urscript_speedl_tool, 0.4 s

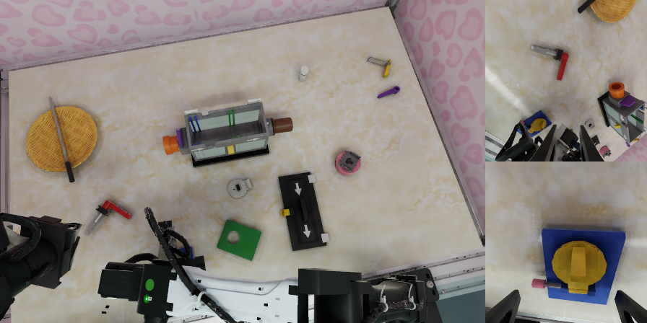R -149 734 -57, -12 99 -2, 98 12 18, 93. L -299 568 31, 5 91 41, 21 -41 89, 22. Camera 767, 0 96 28, 100 0 0

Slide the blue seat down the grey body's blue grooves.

speedl(in_tool([0.000, 0.001, 0.006, 0.00, 0.00, 0.00]), a=5) # right
rq_move(0) # right
speedl(in_tool([0.000, 0.000, 0.000, 0.00, 0.00, 0.00]), a=5) # left
rq_move(195) # left
